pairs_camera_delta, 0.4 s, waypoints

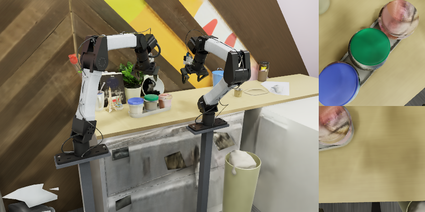R 171 -136 1374, -20 68 71, 90 -16 40, 91. L -61 -142 1326, 13 62 77, 97 10 -24, 91. Camera 555, 0 -93 -36

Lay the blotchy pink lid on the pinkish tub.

R: position x=+0 y=+0 z=+0 grip=+1 | L: position x=-3 y=-10 z=-5 rotation rx=+1.8 ry=-1.1 rz=-0.6 grip=+1
